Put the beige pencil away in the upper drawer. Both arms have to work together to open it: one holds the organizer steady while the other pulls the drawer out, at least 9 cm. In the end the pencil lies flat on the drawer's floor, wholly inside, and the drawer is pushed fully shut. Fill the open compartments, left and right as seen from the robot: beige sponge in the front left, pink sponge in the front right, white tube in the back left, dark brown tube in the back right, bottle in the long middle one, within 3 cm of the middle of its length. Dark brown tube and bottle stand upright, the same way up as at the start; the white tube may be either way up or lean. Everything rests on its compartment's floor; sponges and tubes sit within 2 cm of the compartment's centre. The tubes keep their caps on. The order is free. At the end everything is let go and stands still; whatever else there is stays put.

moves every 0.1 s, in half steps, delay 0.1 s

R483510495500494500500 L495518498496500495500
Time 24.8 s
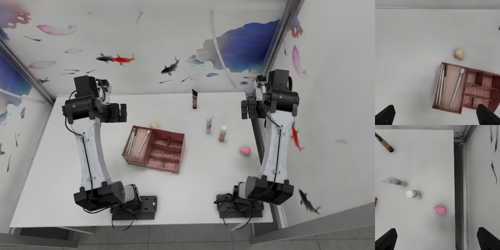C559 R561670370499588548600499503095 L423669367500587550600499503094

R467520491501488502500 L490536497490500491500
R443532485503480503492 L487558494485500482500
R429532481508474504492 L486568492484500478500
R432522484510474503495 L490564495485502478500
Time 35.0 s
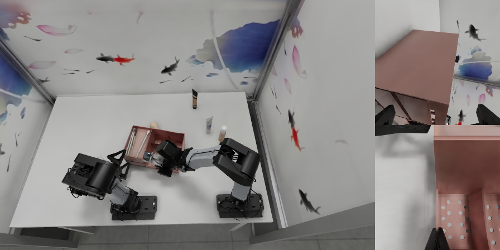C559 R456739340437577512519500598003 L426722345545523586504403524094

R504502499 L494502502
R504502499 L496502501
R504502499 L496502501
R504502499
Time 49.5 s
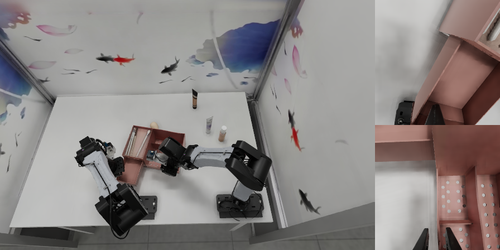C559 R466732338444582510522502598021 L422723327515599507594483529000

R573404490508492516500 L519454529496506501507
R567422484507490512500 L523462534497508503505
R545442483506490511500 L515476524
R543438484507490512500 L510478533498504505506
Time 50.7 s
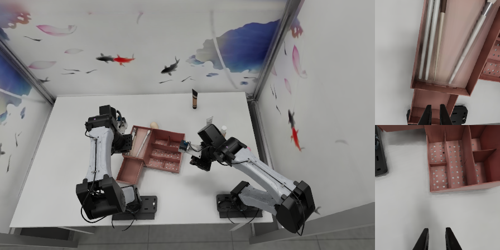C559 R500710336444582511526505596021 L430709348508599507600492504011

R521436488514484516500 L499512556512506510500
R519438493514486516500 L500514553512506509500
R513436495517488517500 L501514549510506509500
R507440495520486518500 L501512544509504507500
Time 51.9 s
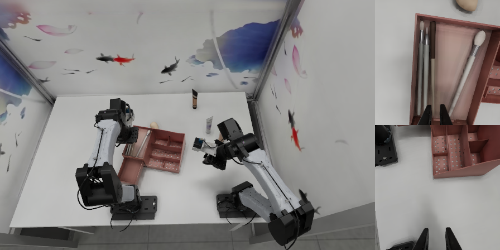C559 R511703333443582507523507597021 L432713360504599514600497495011

R483460506521492516500 L499504513
R484460508521492516500 L499502513
R484458510521494518500 L499502513
R484462510521494516500 L498504511
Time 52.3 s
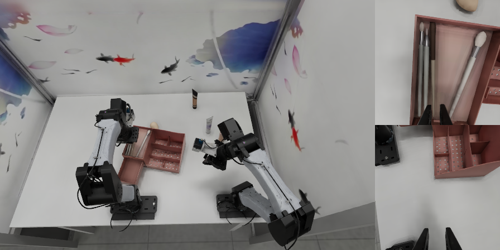C559 R511702332442581507522506597021 L432714360503599514600498494011

R488472509515496512500 L499502509
R492486507508498505500 L500502504
R496496506
R500500504
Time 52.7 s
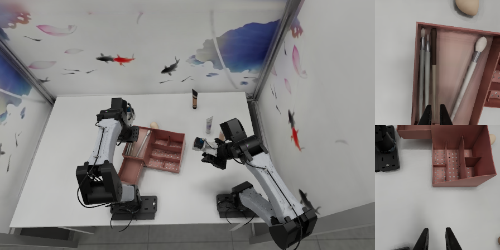C559 R510697333437577512519500598021 L431714362502599516600499494011

hold
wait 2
L499510498
L500518500
L500526500
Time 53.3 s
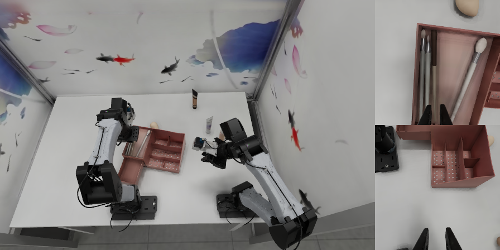C559 R509697334437577513519500598021 L431714362502599516600499494011

L501526497
L501524497
L499522498
L501526497
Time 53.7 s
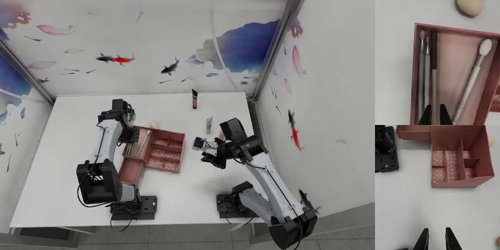C559 R509697334437577513519500598021 L431717362502599516600499494011

L500526496
L501520497
L501514497
L501508497
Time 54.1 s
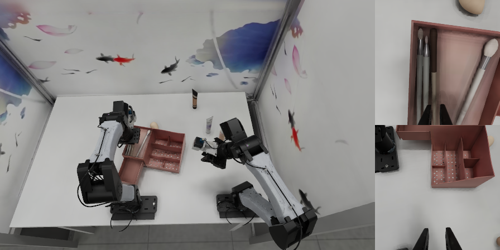C559 R509697334437577513519500598021 L431719363502599516600499494011

L500508496
L500510494
L500510494
L500508494
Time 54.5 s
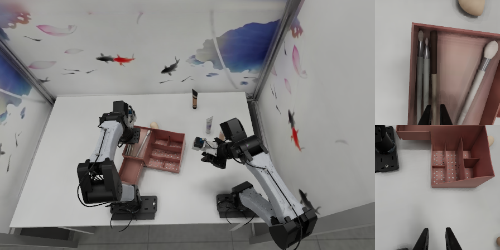C559 R509697334437577513519500598021 L431719363502599517600499494011

L500504496
hold
L499506498
L500512500
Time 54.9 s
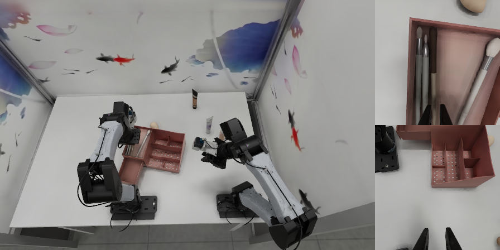C559 R509697334437577513519500598021 L431720362502599516600499494011

L500516500
L501516502
L499516503
L500516504
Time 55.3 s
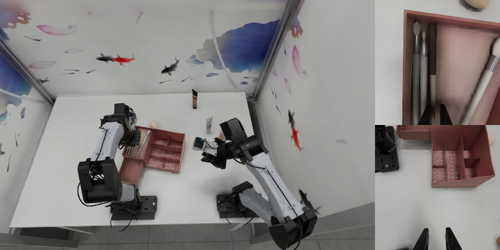C559 R509697334437577512519500598021 L431723361502599515600499494011

L500512504
L500512504
L500512504502500499495
L500512504502500499495
L501512502502500499495
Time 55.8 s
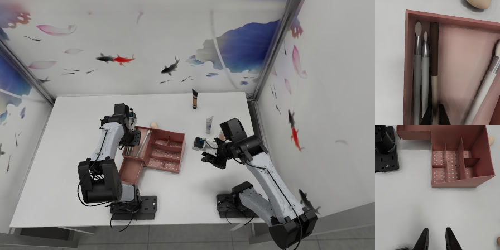C559 R509697334437577513519500598021 L431723362501599515600500494006

L503512501
L504512500
L503512501
L503512501499500498504
L503512501
L503512501
L503512501
L503512501
L503512501
L503512501
L503512501
L503512501
L503512501
L503512501
L503512501
L503512501
L503512501
L503496501
L503480501
L503458501
L503436501
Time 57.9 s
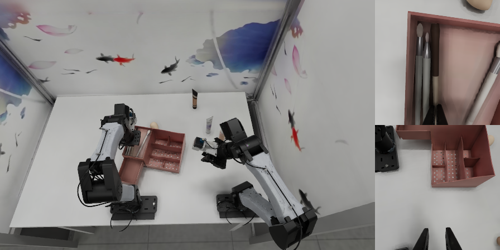C559 R509697334437577513519500598021 L431722362501599516600500494004

L501428491
L500434477
L497454450497512499500
L495466434496522500500
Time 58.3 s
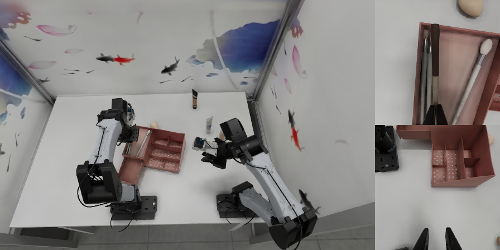C559 R509697334437577513519500598021 L431714362500599516600501494004

L489480419496536500500
L490496403491546499500
L498502424491540499500
L500502425491546499500
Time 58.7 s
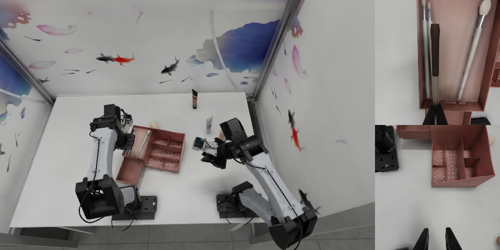C559 R509697334437577513519500598021 L428712351501599515598502483004

L499502422491550499500
L498504430492542496500
L501500427492544496500
L503502433494546496500
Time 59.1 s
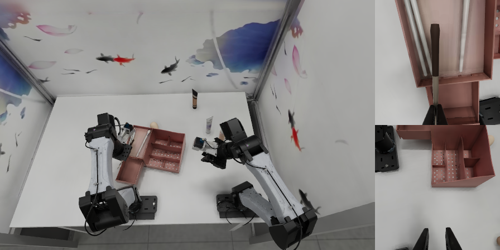C559 R509697334437577513519500598021 L426713341502599511594502466004

L504504430492544496500
L509500448494534496500
L509498456496532495500
L509500461496528495500
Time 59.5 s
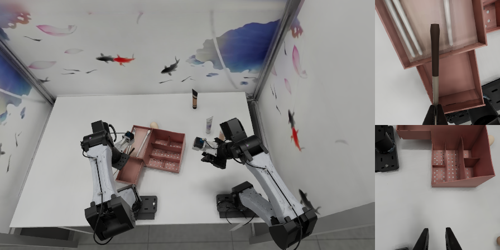C559 R509697334437577513519500598021 L424713333503600509587502451004

L508502459496526495500
L510500462496524495500
L509500467496522495500
L510500469496520495500
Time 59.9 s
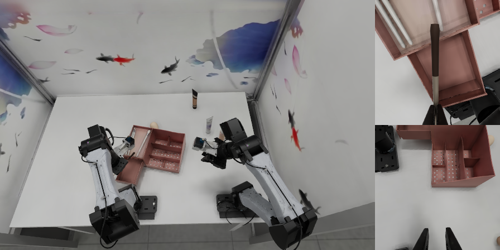C559 R509697334437577513519500598021 L423714329503600508582502444004

L511500471498518494500
L511498471498518494500
L510498475498516494500
L512498481498514494500
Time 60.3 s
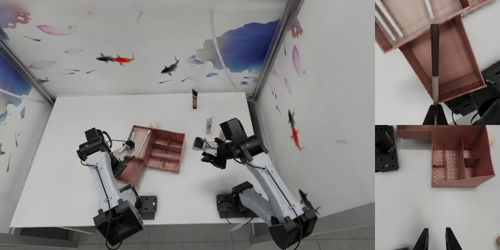C559 R509697334437577513519500598021 L423714326503600507579502439004

L514498486498510494500
L515498488498506494500
L513498489498506494500
L513498489498504494500
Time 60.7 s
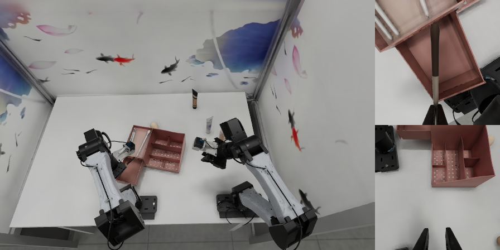C559 R509697334437577513519500598021 L423714325503600506577502436004

L512498491498504494500
L511498494
L506500498
hold
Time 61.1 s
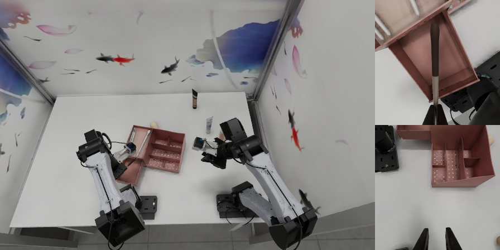C559 R509697334437577513519500598021 L424714324505600505576499435004

hold
hold
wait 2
L493510494
L488522485
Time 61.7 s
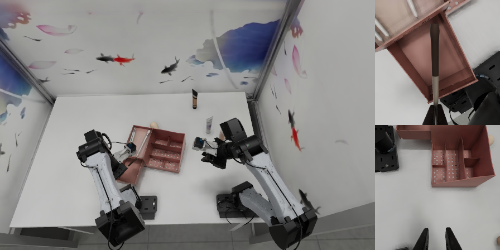C559 R509697334437577513519500598021 L424714324506600505576499435004

L491530488493502509500
L496530500487504516500
L497530510481506524500
L491534512477496530500
